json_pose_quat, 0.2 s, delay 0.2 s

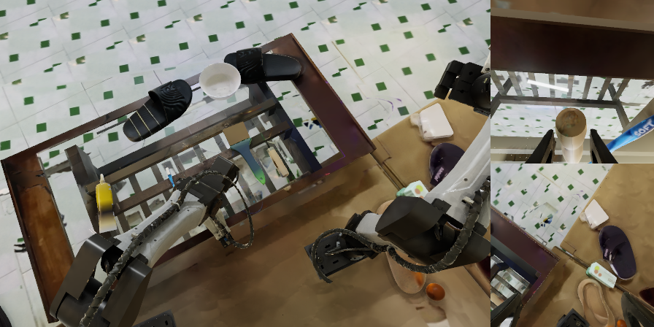R 156 -518 317, 32 -33 -89, -74 -67 -1, 93. L 244 17 17, 26 5 -96, -18 98 0, 34. Camera 11 -1 860, 32 -14 -94, -40 -92 0
{"right": {"position": [0.156, -0.518, 0.317], "rotation": [0.091, 0.887, -0.395, 0.219], "gripper": 0.093}, "left": {"position": [0.244, 0.017, 0.017], "rotation": [0.134, -0.090, 0.987, 0.013], "gripper": 0.034}}

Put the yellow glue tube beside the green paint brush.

{"right": {"position": [0.157, -0.518, 0.317]}, "left": {"position": [0.235, 0.019, 0.052], "rotation": [0.129, -0.105, 0.986, 0.018], "gripper": 0.035}}
